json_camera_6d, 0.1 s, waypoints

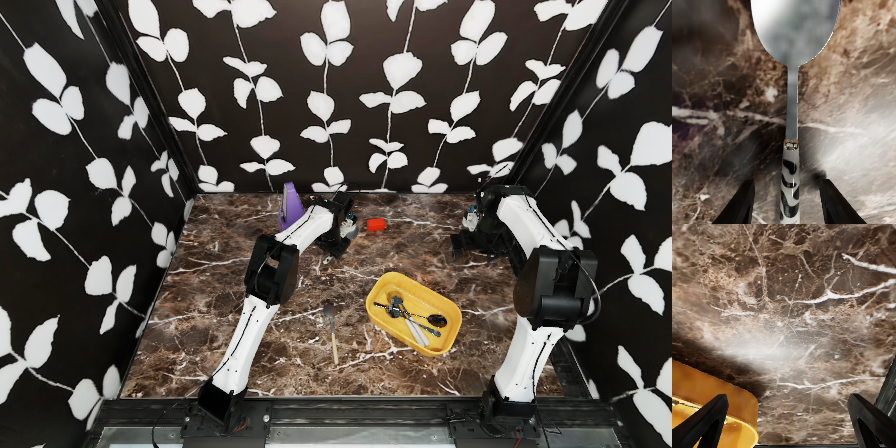R 383 97 899, 0 65 76, 100 2 -1, 92. L -10 93 1039, 4 53 85, 79 50 -35, 49. Camera 877, 1 -63 -77
{"right": {"position": [0.383, 0.097, 0.899], "rotation": [0.022, -0.764, 0.645, 1.000, 0.019, -0.012], "gripper": 0.092}, "left": {"position": [-0.010, 0.093, 1.039], "rotation": [0.612, -0.685, 0.395, 0.789, 0.502, -0.354], "gripper": 0.049}}

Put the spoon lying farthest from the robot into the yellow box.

{"right": {"position": [0.383, 0.097, 0.898], "rotation": [0.018, -0.764, 0.645, 1.000, 0.015, -0.010], "gripper": 0.092}, "left": {"position": [-0.006, 0.095, 1.048], "rotation": [0.611, -0.698, 0.374, 0.789, 0.496, -0.363], "gripper": 0.009}}
